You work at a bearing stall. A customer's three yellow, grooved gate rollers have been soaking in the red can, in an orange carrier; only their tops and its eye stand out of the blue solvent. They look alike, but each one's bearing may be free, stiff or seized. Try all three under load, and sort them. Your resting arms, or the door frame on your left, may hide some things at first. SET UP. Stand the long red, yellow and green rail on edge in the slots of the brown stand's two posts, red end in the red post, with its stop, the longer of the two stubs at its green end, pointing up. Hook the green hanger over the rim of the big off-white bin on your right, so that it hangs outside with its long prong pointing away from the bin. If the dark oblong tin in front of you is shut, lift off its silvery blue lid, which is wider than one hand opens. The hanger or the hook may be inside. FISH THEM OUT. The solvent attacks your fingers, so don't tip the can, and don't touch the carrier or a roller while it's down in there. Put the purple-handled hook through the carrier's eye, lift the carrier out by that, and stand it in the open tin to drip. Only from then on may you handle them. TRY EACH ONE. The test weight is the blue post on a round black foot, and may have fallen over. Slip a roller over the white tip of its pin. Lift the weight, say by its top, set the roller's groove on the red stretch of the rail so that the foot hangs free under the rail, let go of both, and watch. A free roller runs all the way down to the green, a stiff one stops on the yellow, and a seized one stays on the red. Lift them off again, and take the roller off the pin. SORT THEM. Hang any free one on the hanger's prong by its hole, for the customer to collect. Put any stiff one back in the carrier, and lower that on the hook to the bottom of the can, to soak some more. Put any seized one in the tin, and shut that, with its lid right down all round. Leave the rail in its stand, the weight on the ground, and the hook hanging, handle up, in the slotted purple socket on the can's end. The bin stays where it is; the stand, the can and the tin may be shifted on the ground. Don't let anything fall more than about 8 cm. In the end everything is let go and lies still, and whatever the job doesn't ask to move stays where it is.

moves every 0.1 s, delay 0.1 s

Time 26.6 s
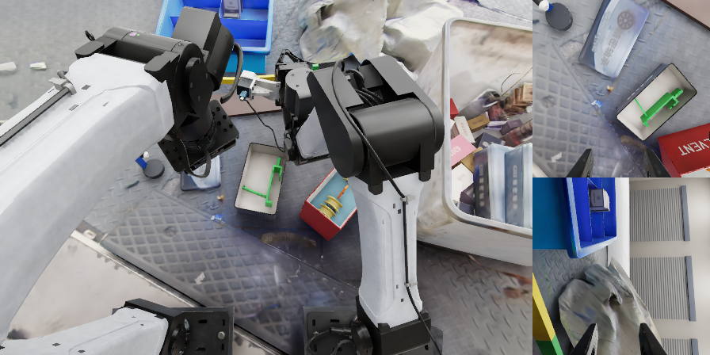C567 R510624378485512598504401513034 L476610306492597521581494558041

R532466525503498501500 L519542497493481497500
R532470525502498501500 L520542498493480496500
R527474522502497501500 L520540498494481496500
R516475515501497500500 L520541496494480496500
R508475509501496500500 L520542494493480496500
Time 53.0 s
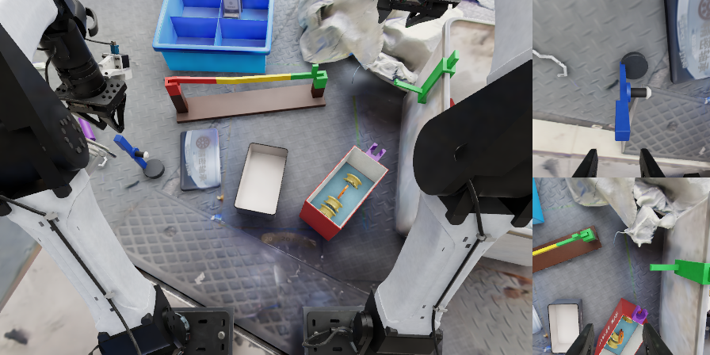C567 R550581351506594533598501480040 L424622326496598481598500482034

L498530499
L500528495
L500521495
L499510499
L498502501
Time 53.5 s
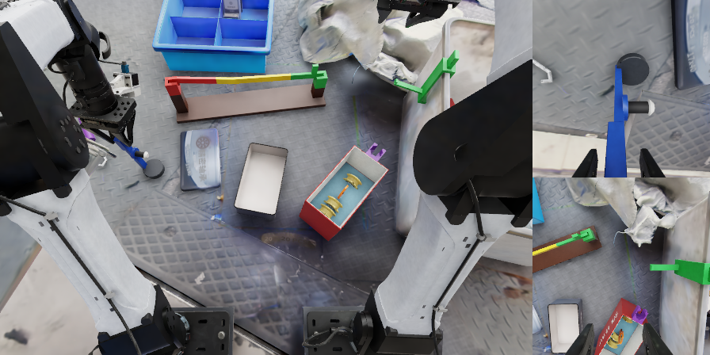C567 R550581351506594533598501480040 L425632322497598478598499482034

L497497504503500501500
L497496503
L498497502
L498497501
L498497501501500500466
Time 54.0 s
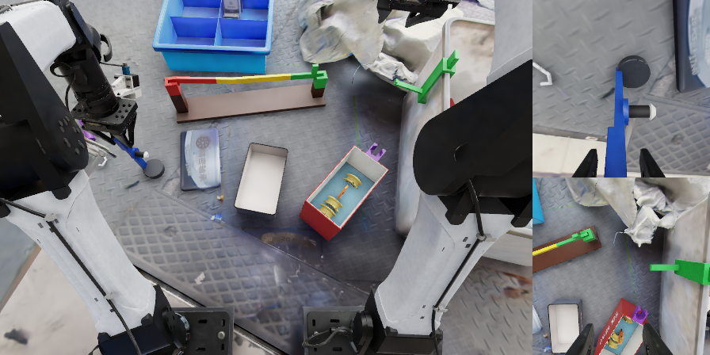C567 R550581351506594533598501480040 L425632323497598480598500482034

L498497501501500500466
L499498501500500500487
L499498500500500500487
L499498499500500500487
L504478496500499500490
L509459494501498500490
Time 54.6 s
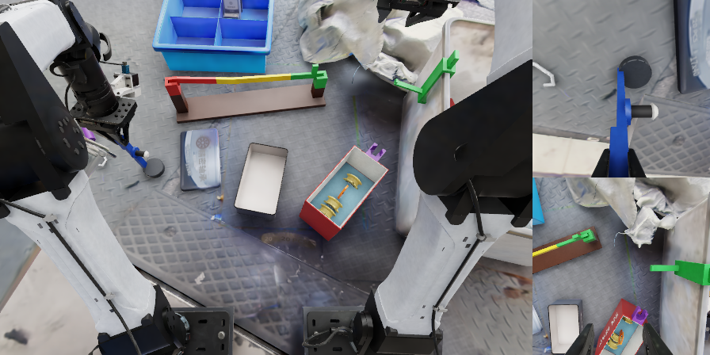C567 R550581351506594534598501480040 L425632323496598481598500482014

L523457498500490499490
L536462504499484499490
L545482511497477498490
L551499513495474496490
L548508513494471496490
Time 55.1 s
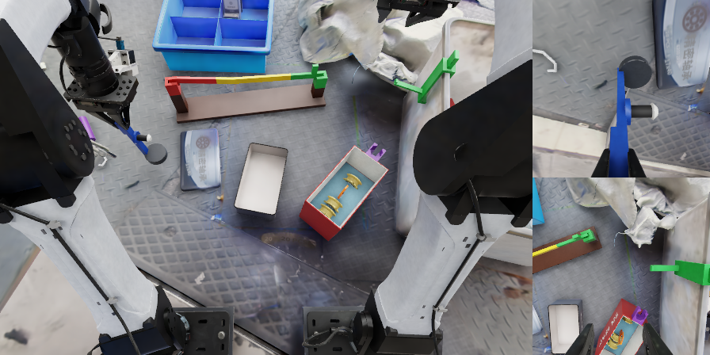C567 R550581351506594534598501480040 L432619326497599484600503494014

L544514513493469496490
L543515511493468497490
L544512511494468498490
L545509511495468498490
L546509512495468498490
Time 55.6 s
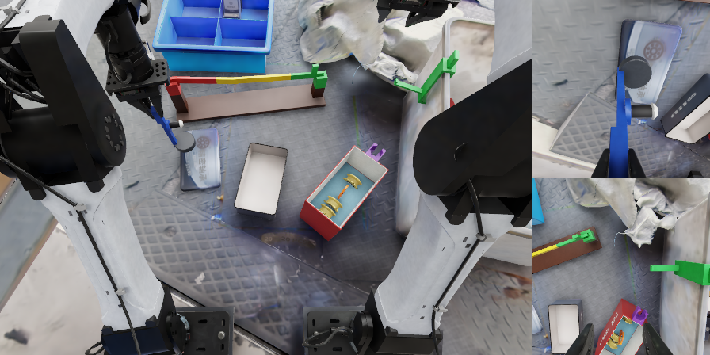C567 R550581351506594534598501480040 L448620333504598483596501526014

L546510512495468498490
L545511512494468498490
L545512513495468498490
L546512514495468498490
L546512515496468498490
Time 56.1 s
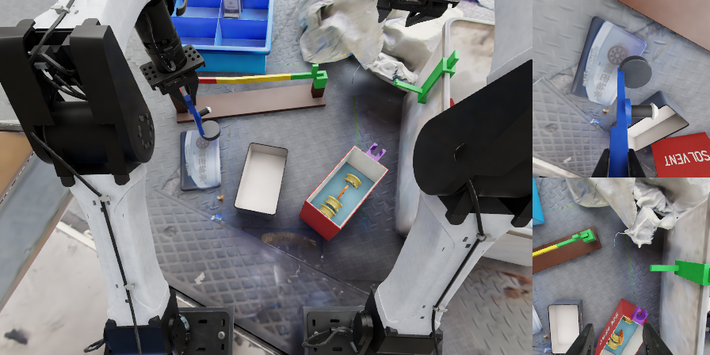C567 R550581351506594534598501480040 L465620340510598485580501560014

L545512516497469497490
L533512512497476497490
L527519510496479498490
L523523510496482499490
L522527509496484499490
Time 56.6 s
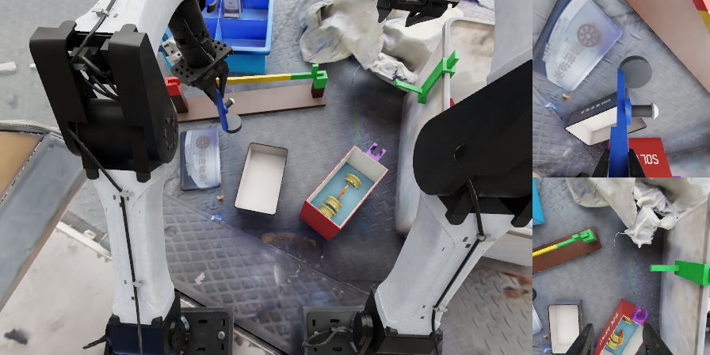C567 R550581351506594534598501480040 L476620344514598488563500578014

L520526508496487499490
L515524507498491499490
L509522505499495499490
L504522504500497499490
L503521502
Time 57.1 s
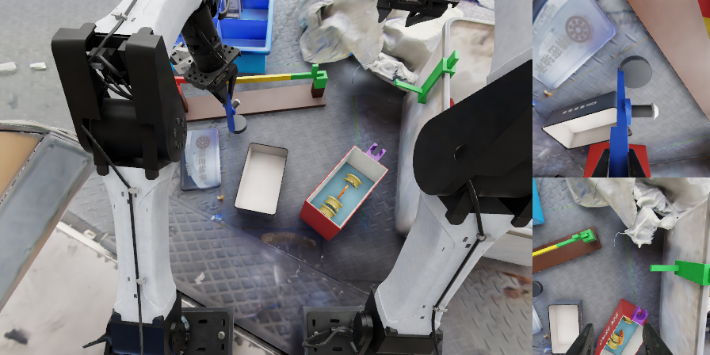C567 R550581351506594534598501480040 L479626346515598489554501584014

L503518500
L503515501
L502516499
L502512499
L502507500
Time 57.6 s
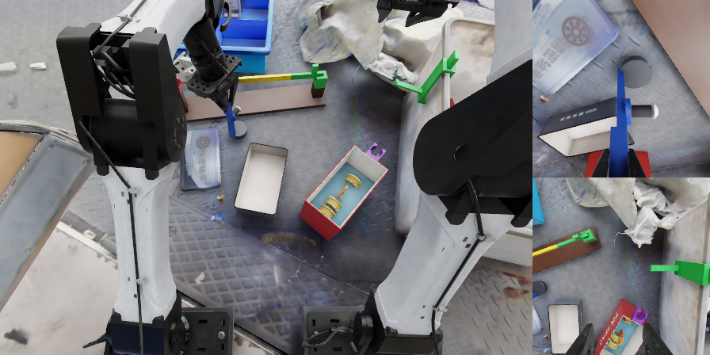C567 R550581351506594534598501480040 L479631345515598487554503584014

L502503502
L502501503
L502501502
L502501501
L502501501
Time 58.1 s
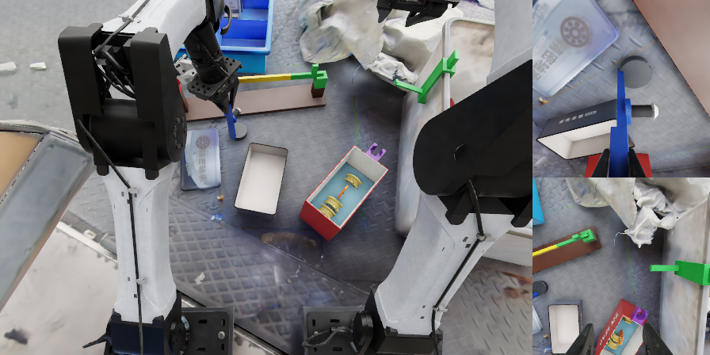C567 R550581351506594533598501480040 L479631346515598488554502584014

L502501500
L502501500
hold
hold
hold
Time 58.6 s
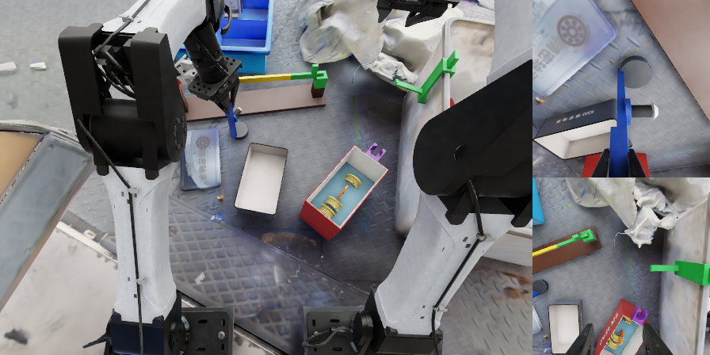C567 R550581351506594533598501480040 L479632346516598488553501585014

hold
hold
L500501499500500500527
L500501499500500500527
L500501499500500501522
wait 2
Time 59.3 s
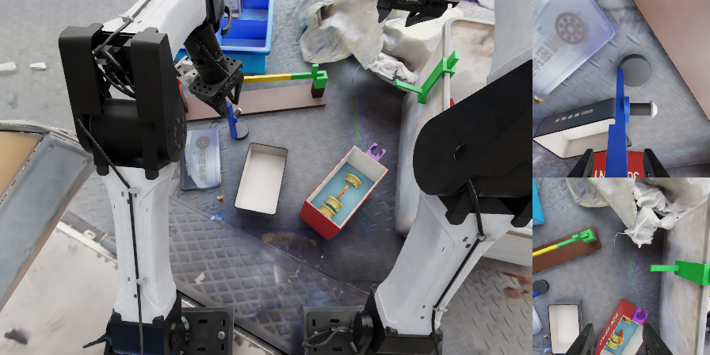C567 R550581351506594533598501480040 L480632346517598488552501585040

hold
L494483496501501501500
L490465493
L480450498508503503500
L470441504514505506500
L460463501509508509500
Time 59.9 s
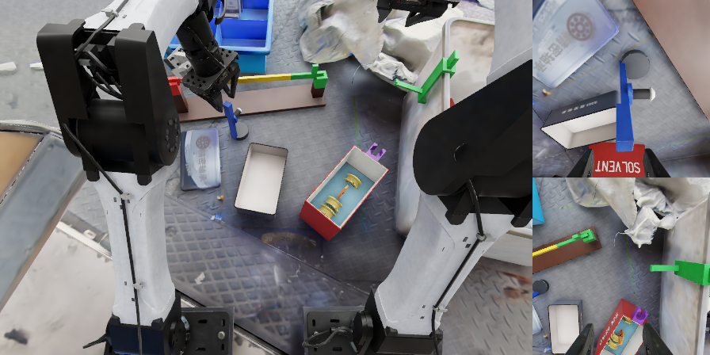C567 R550581351506594533598501480040 L477622345516598493553497585040

L456489493501510512500
L454515486491511514500
L467521488490509511500
L465523488488511513500
L460525489487513515500
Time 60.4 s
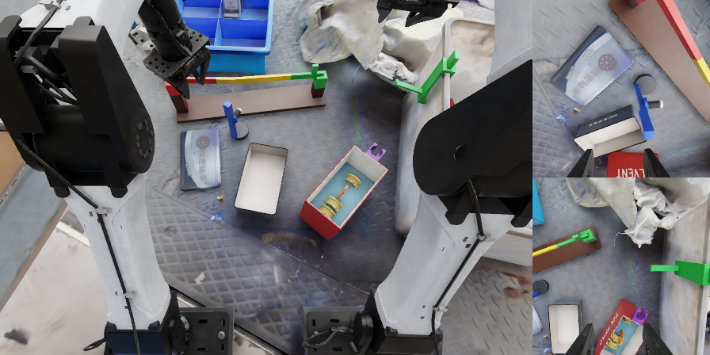C567 R550581351506594533598501480040 L464614344505600498559499581040

L462524492488512515500
L457523492487513516480
L454522491486514518480
L460521492487513515489
L457523493487513516500
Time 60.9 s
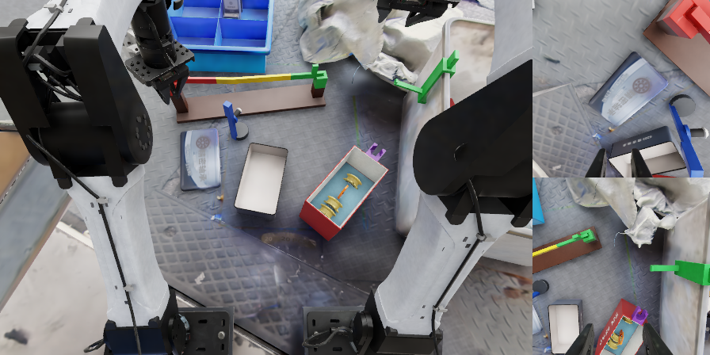C567 R550581351506594533598501480040 L449619341485598487568520571021

L454524496487514517500
L460522498489513516500
L457522498488513517500
L453520498488514518500
L460520497489512515500
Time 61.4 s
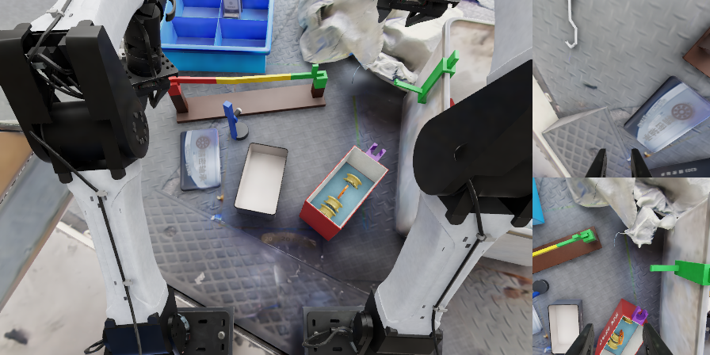C567 R550581351506594533598501480040 L436622339467592481571538559021

L455520496488513517500
L452521495486514519500
L461520497488512516500
L457516498489512517500
L453513498489514519500
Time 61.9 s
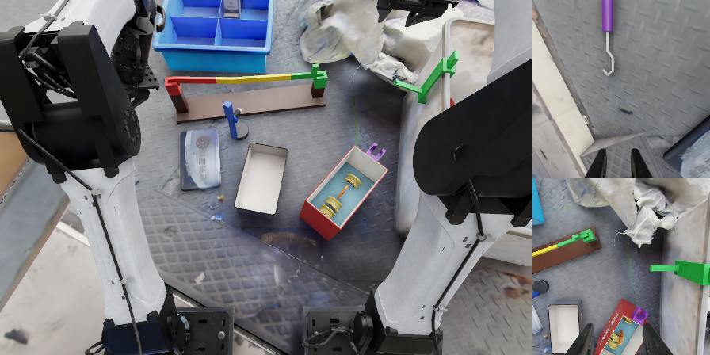C567 R550581351506594533598501480040 L423625338449583479570554546021

L460512499490512516500
L456509500491512518500
L453504503492513520500
L461505502492511517500
L458502503492512518500
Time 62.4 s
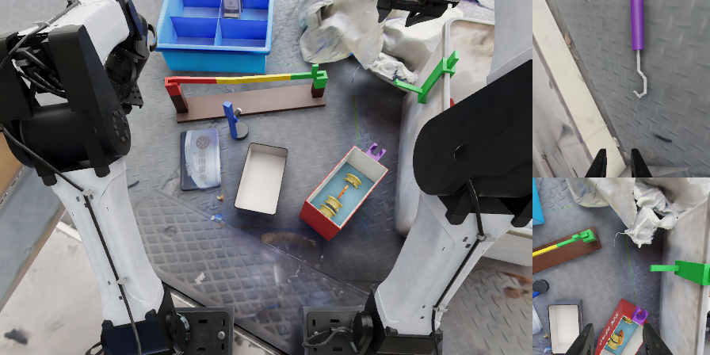C567 R550581351506594533598501480040 L411629335434572478565569531021

L454501506493513520500
L461502504493511518500
L469511503494509515500
L478520503496507513500
L484532499494506511500
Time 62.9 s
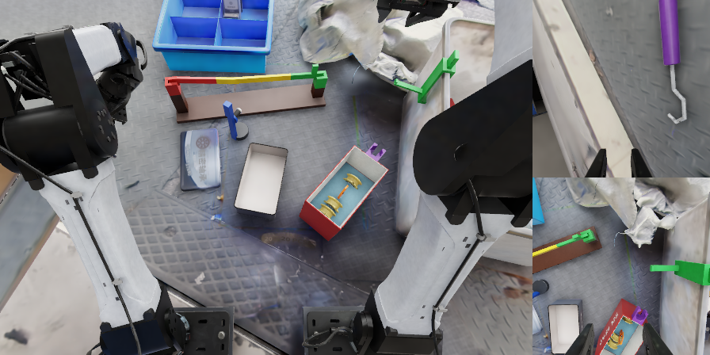C567 R550581351506594533598501480040 L398635334421558481556581516021

L487530499495505509500
L490534499496503507500
L494538496497502505500
L497541494496501504500
L498536493496501504500
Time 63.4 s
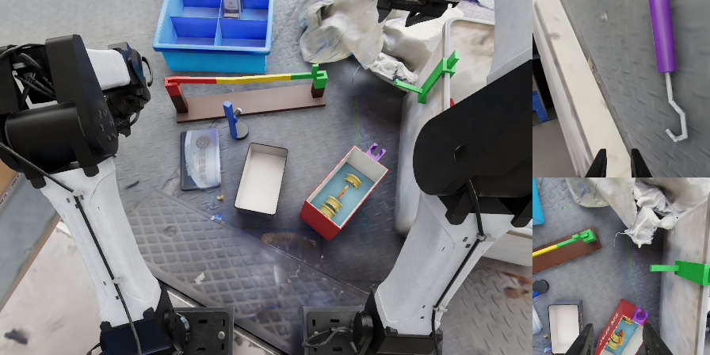C567 R550581351506594533598501480040 L397644332418555483553584512021

L498532497497500503500
L499527498498500503500
L499526499498500503500
L500524499498500503500
L500524498498500503500
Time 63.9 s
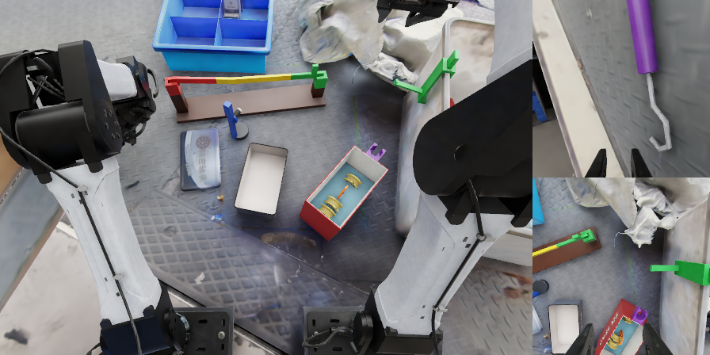C567 R550581351506594533598501480040 L397649332418555483553584512021

L501524497498500502500
L501525496
L501524496
L501523495498500502500
L501520495497500502500
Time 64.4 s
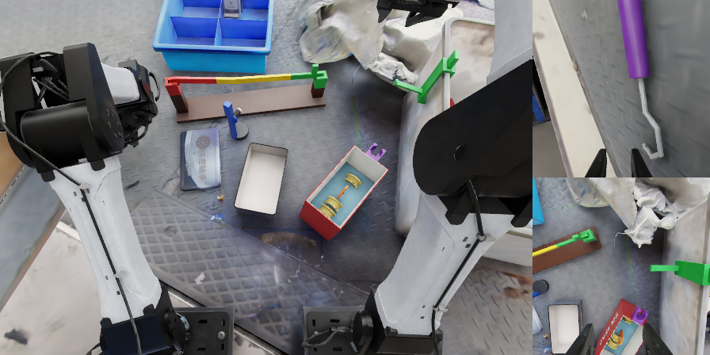C567 R550581351506594533598501480040 L397652332418554484553584514021

L501518496497500502500
L501516497497500502500
L501516497497500502500
L501513497497500502500
L500506500
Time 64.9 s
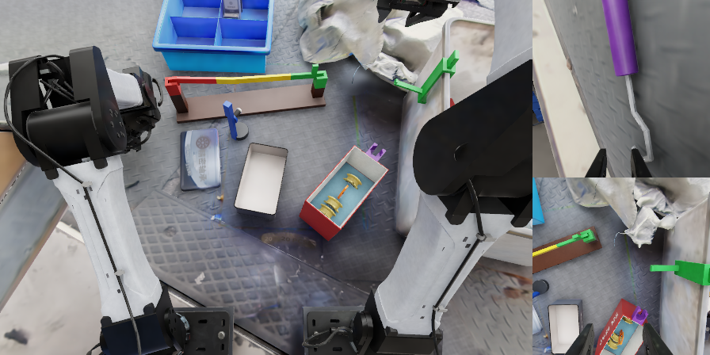C567 R550581351506594533598501480040 L398657331418554483553584511021

L499499502
L498496503
L498497503
L499498502
hold
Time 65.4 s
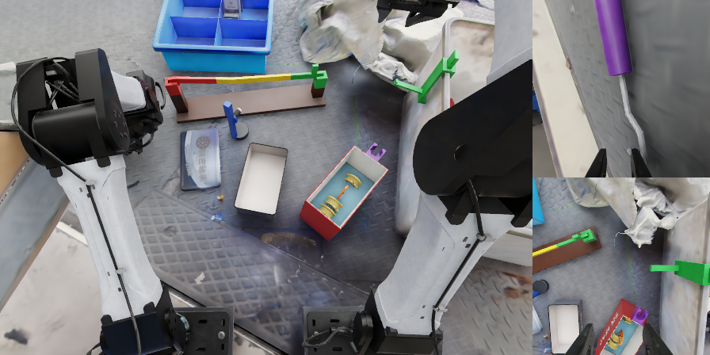C567 R550581351506594533598501480040 L397657331417552483551585511021

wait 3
L501506499
L501511499
L501511499
L502513499
L502512499
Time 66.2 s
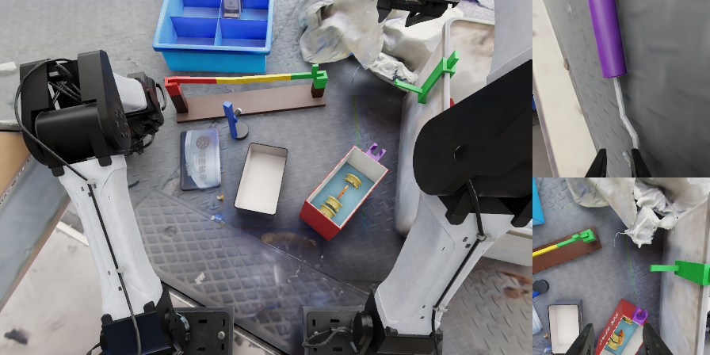C567 R550581351506594533598501480040 L397659331417552482551585511021

L502511500
L502508501
L501505501
L501503501
L501502501
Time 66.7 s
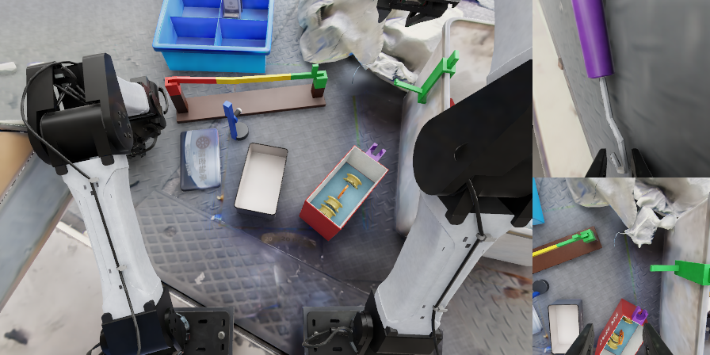C567 R550581351506594533598501480040 L398661331417552482551585511021

L501502501
L501502500
L501502500
L501502500
L499502498500499499500
L496502496
L495501497
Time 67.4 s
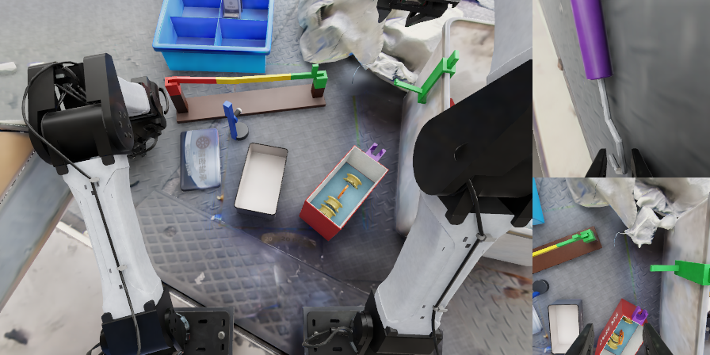C567 R550581351506594533598501480040 L398662331417552483551585511021

L494501495500498499500
L492501493
L492501493
L493501494
L496501494
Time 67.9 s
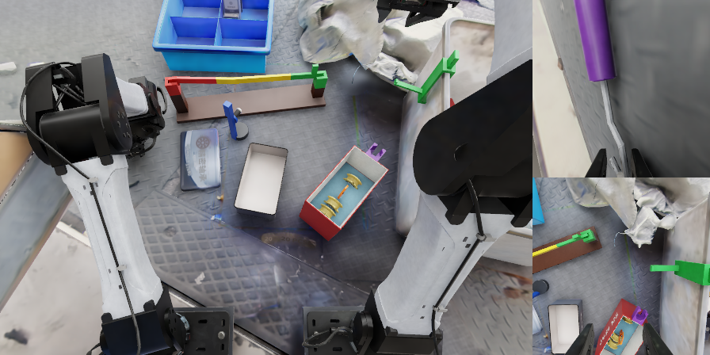C567 R550581351506594533598501480040 L396662331417552482551585513020

L497501495
L498501495
L498501495
L498501495
L498501496498499499480
L499500497499499499480
L501500499499500499494
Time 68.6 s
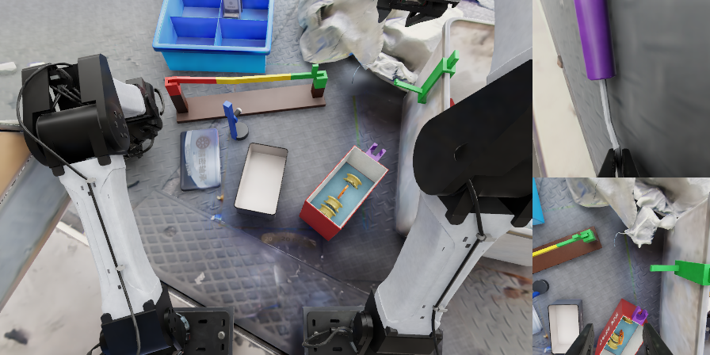C567 R550581351506594533598501480040 L395662330416551481549586514006

L504503500499501497500
L504503500499501497500
L504503500499501497500
L503503500498501497496
L503502500498501497496
L503502500498501497496
L503502500
L502503499
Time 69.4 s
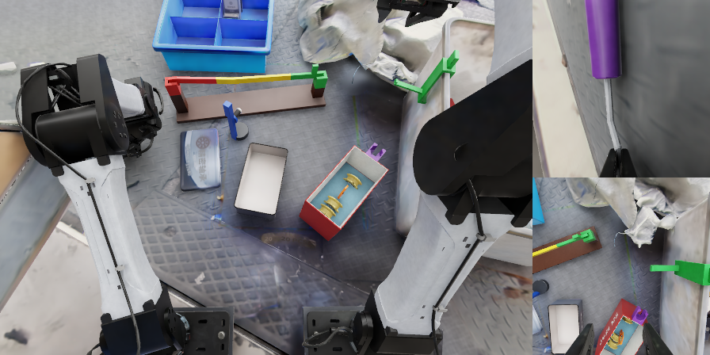C567 R550581351506594533598501480040 L395661330416550481548586515005

L502503499
L502503500
L502503500
L504488499
L505474498
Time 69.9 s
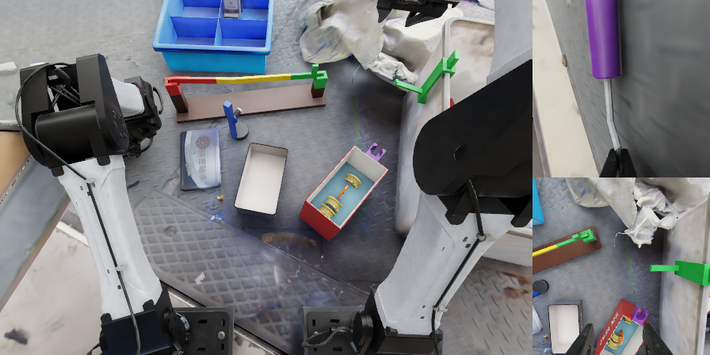C567 R550581351506594533598501480040 L395661330416551481549586514005

L504465499
L502460500
L499468502501500505496
L496473503503499509496
L493476505506498511496
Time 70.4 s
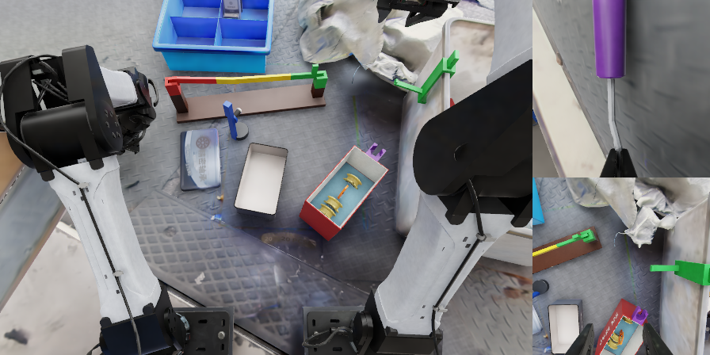C567 R550581351506594533598501480040 L398656329422559480559580508005

L492477506506498511496
L492477506506498511496
L492477506506498511496
L492478506506498511496
L492479506506498511496
L491482505506498511496
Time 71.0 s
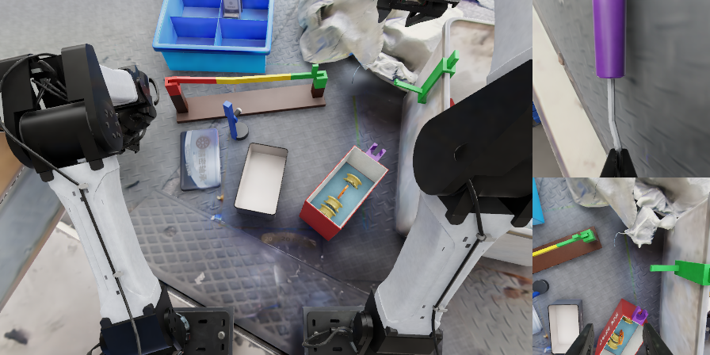C567 R550581351506594533598501480040 L398654329422559480559581508005

L492487502504498509496
L494492501502499507496
L496496501501499504496
L497498500
hold
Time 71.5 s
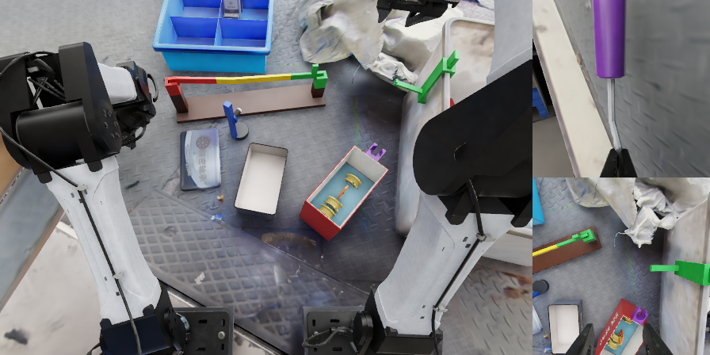C567 R550581351506594533598501480040 L396650330417553481551585512005

hold
hold
hold
R491492497503499499505 L503487501
R481485494507497498505 L505472502501501499496
R473477492510496497500 L506458503502502500496
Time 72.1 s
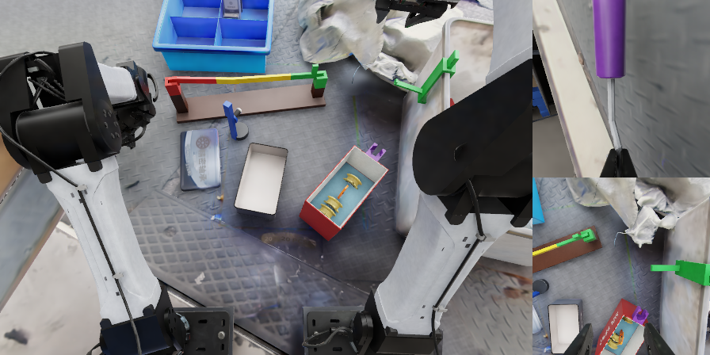C567 R548583351506595532598500482044 L396648329417552481551585512005

R477469493512497497500 L507458504503502500496
R477462492515497497500 L518466504506504498496
R475467488515497496500 L528478502507505496496
R473474485513497496500 L534486501508505494496
R467475487514496496500 L539491507512506493496
